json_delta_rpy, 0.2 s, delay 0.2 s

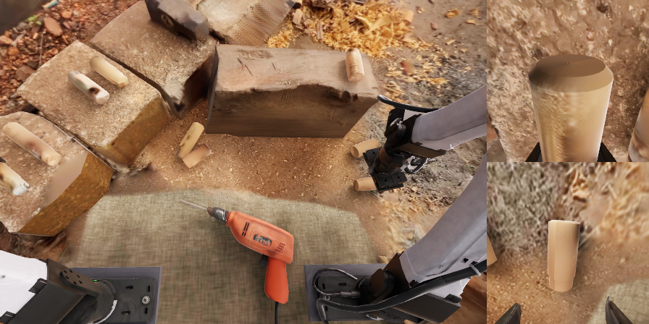R 279 -391 91, -2 -24 -97, -98 -16 6, 66. L 272 566 202, 1 -1 -100, 82 -57 1, 40. Camera 64 -5 768, 36 -2 -93, -1 -100 2

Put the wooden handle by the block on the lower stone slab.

{"left": {"position": {"x": 0.4, "y": 0.6, "z": -0.2}, "grip": 0.26}}
